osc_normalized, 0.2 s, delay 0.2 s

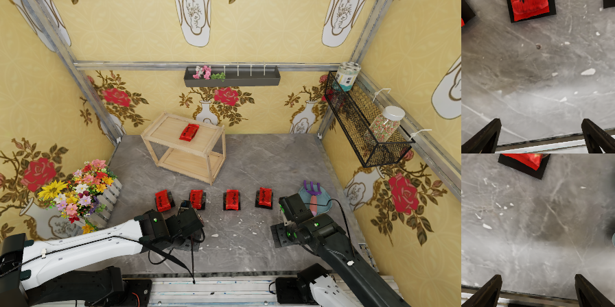R 159 -254 95, 27 3 -96, 18 -98 2, 80. L 151 102 94, 27 -5 -96, -16 -99 1, 90. Camera -60 -61 799, 64 0 -77, -1 -100 -1

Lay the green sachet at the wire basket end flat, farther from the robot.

[-0.001, -0.002, 0.001, 0.000, 0.000, 0.000, -0.75, 0.004, -0.002, 0.013, -0.017, -0.003, 0.003, -1.00]
